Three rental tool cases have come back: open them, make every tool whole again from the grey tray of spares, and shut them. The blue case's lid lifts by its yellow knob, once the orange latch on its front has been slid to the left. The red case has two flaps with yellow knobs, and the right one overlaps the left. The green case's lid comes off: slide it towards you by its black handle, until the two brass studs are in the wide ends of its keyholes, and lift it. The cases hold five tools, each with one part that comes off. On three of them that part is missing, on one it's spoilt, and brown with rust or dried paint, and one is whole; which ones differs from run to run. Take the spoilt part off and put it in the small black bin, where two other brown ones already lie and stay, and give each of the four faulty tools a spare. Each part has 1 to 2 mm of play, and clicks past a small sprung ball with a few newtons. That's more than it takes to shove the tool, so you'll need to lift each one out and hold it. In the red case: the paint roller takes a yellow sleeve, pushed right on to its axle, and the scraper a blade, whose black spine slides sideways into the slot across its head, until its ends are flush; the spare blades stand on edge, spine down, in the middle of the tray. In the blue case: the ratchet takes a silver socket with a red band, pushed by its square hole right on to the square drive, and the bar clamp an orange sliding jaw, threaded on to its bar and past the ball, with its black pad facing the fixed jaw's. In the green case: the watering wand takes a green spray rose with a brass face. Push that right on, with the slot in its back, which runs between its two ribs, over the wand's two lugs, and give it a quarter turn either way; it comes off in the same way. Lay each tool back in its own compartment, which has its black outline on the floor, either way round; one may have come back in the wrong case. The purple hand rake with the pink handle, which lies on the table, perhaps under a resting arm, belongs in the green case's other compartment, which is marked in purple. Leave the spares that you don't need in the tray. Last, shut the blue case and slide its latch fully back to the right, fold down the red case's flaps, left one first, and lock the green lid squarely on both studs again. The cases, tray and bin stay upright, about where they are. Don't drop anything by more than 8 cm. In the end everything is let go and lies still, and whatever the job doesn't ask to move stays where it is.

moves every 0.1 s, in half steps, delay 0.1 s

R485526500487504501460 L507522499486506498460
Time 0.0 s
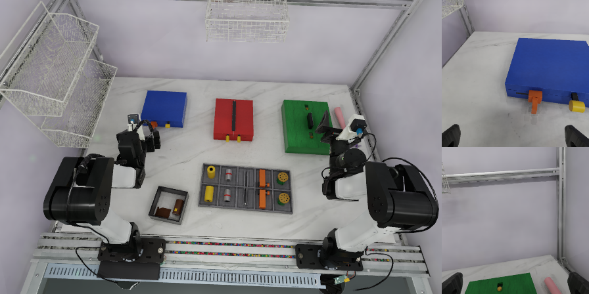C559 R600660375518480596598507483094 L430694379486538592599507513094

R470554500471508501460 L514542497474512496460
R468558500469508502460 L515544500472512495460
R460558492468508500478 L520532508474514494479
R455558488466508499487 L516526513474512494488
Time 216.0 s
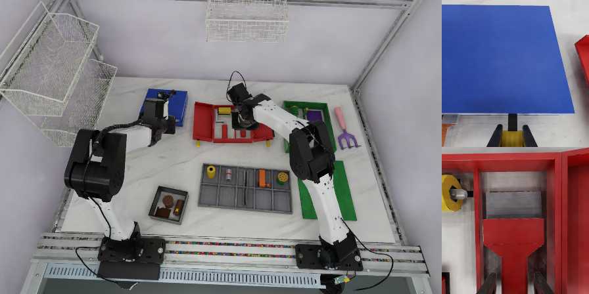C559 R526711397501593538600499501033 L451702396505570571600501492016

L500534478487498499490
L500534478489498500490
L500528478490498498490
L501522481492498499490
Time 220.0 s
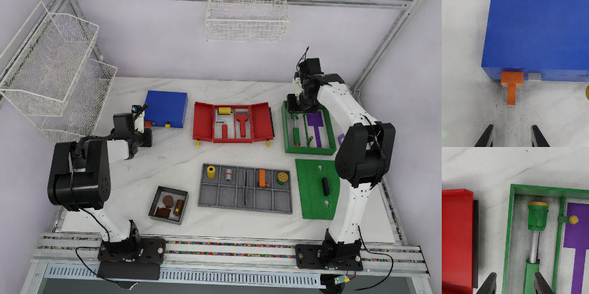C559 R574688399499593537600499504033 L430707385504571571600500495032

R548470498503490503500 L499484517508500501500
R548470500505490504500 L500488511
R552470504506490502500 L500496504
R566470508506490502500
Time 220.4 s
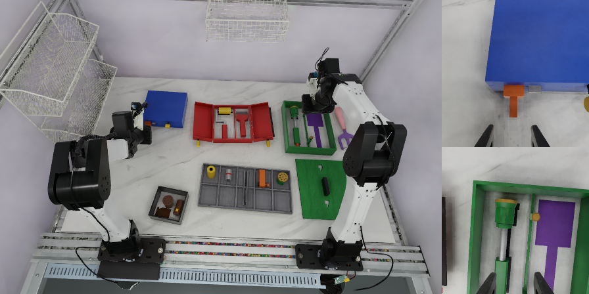C559 R586688399499593536600499505033 L429705387504568574600501494032

R551470508506492502500
R556474512508492501500
R557486515506492502500
R566490519506492502500
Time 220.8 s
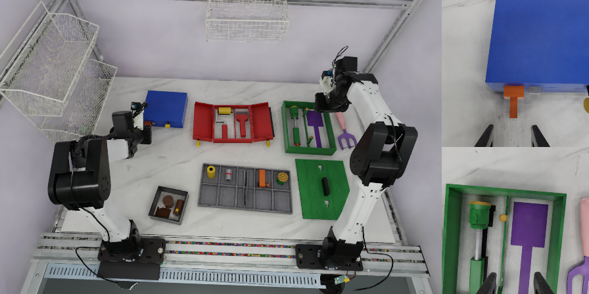C559 R598686400500593537600498505033 L429705387504567574600501494032

R552492520506492502500
R557508515504494502500
R557518513501492503500
R563522520503492503500
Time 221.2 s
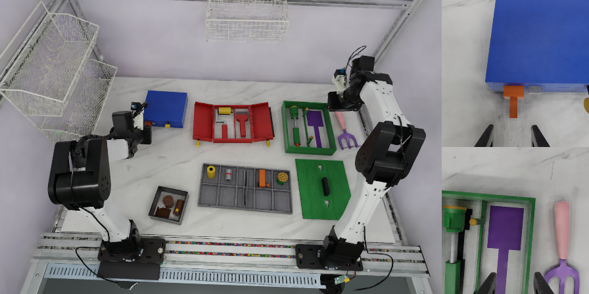C559 R609686401500592539600498505033 L429705387504567574600501494032

R571528527506494502500
R573532528509494499500
R564532533513494499500
R538518533513492501500
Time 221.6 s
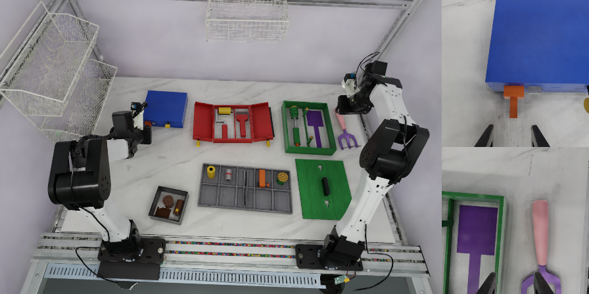C559 R622691402501592539600498504033 L429705387504567574600500495032

R525522528510492502500
R519526521506494502500
R518528518506496502500
R517526516
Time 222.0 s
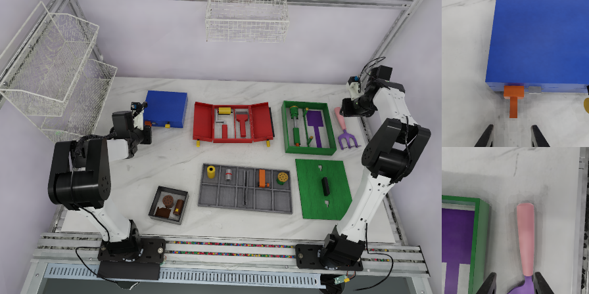C559 R627696404501592540600497504033 L429705387504567574600500495032

R519522512503498503500
R513522510
R510524508
R506520511
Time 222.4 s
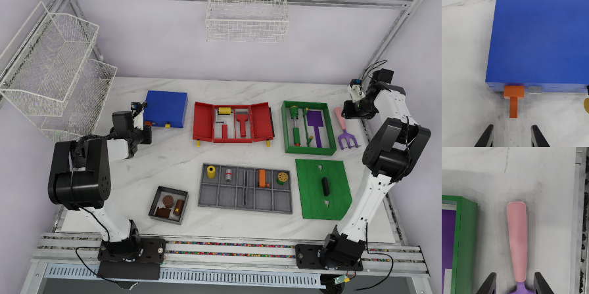C559 R630699404502592540600497503033 L429705387504567574600500495032

R506516511503498503500
R509518510
R505518509
R502514510
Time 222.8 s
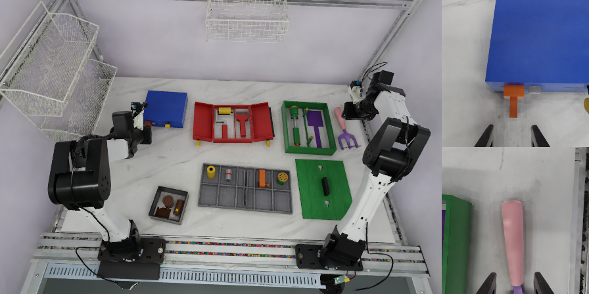C559 R632701404502592540600497503033 L429705387504568574600500495032

R501508509
R498506510
R498506510
R498506510
R499506508
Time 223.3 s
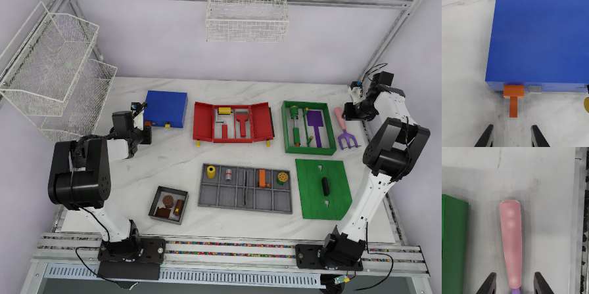C559 R632702404501592540600497503033 L429705387504568574600500495032

R500500506
R500494506
R500490506
R500492504
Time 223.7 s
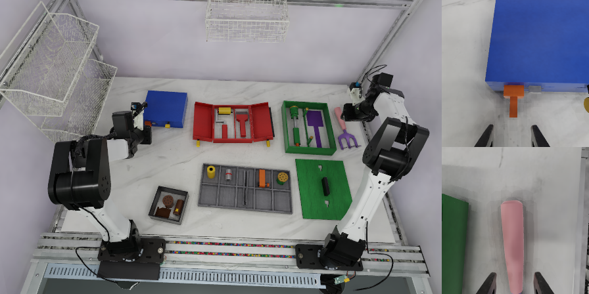C559 R632704405500592540600499504033 L429705387504568574600500495032

R501494503
hold
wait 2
R496522498496498500500 L503508508497502501500
R492542499493496501500 L504516517496502500500
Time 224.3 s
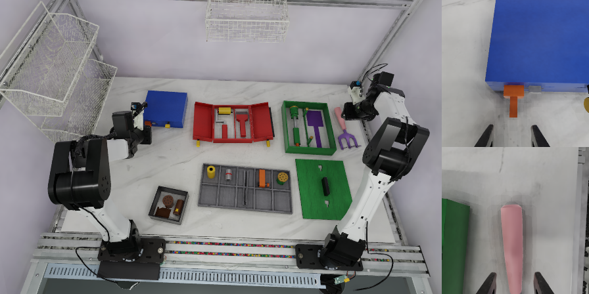C559 R632703405500591541600498504033 L429705387504568573600500495032

R492556499490498502500 L504524526494502500500
R494562500490498504500 L506526526494504500500
R496548500490500502500 L508522523
R497530503 L508516518
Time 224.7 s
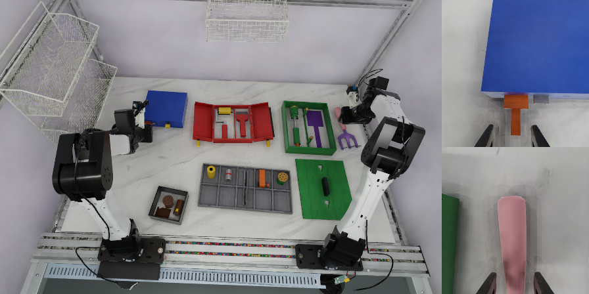C559 R632711405498593537600500505033 L429709391504570571600500495032

R497512501 L507508514
R497504501 L507500509
R496504500 L506496507
R496504500 L504496506
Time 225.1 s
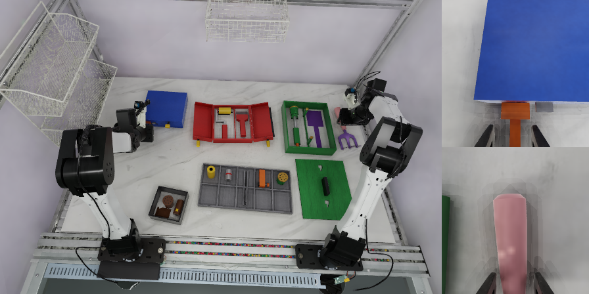C559 R632713405498593536600501505033 L429711392504571570600500494032

R496506498497500501466 L504496506502502501494
R496504498498500499466 L504496506502502501494
R496506498498500499479 L504498506502502501490
R496506498497500501479 L503500503500500500493
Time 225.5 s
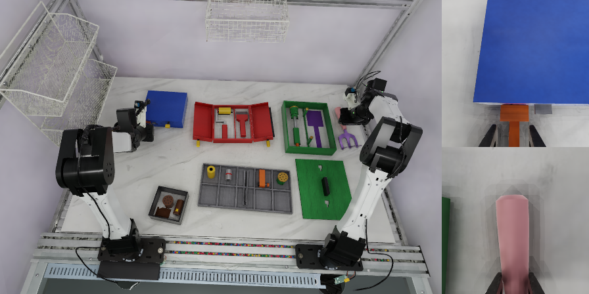C559 R632713405498593536600501505022 L430711393505571570600500494025

R496504498497500501479 L501500503500500500477
R497504497 L499498502500500500480
R495504496 L500498500500500500494
R497504497 L500498500500500500494
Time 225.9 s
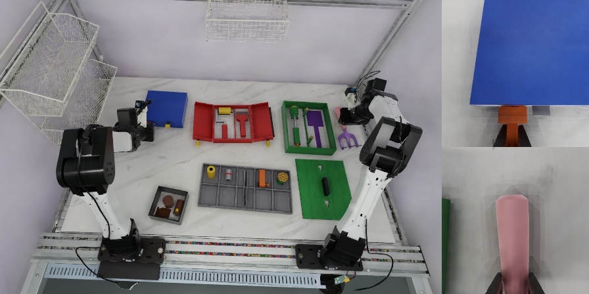C559 R632713405498593536600501505022 L430711393505571570600500493008

R498504495 L500498500500500500493
R497504497 L504502502500496500493
R497504497 L507504503500492500493
R497504497 L516504502500492500493
R498504495 L523506501501494498493
R498504495 L520506500
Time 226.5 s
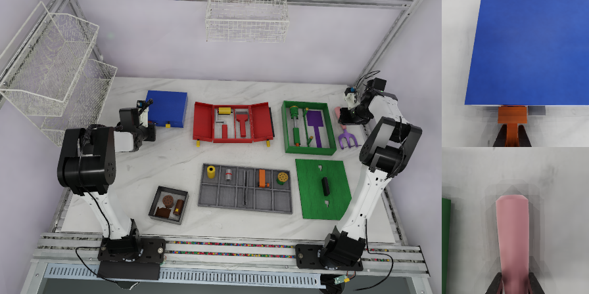C559 R632713405498593536600501505022 L432711393504571570600501494008

R498504495 L516504498
R498504495 L516506498501498498493
R498504495 L519506497
R498504495 L521506496501502498493
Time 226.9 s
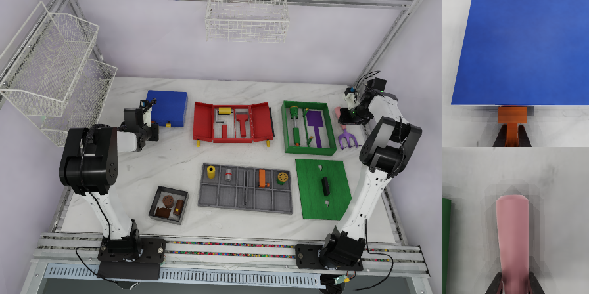C559 R632713405498593536600501505022 L434711393503571570600501495008

R498504495 L521506496
R498504495 L515506495
R499504497 L510506496
R498504495 L509506495
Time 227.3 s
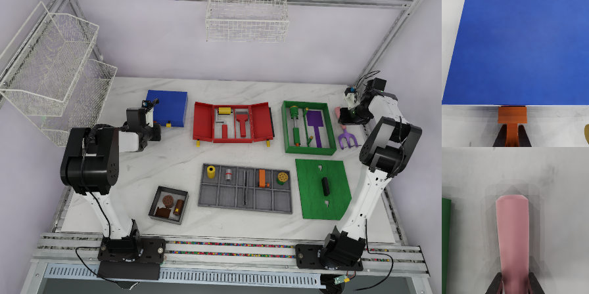C559 R632713405498593536600501505022 L436711393503571570600501495008

R499504497 L508506497
R500504496 L506506496
R499504497 L506506496
R499504497 L504506495
R499504497 L504506495
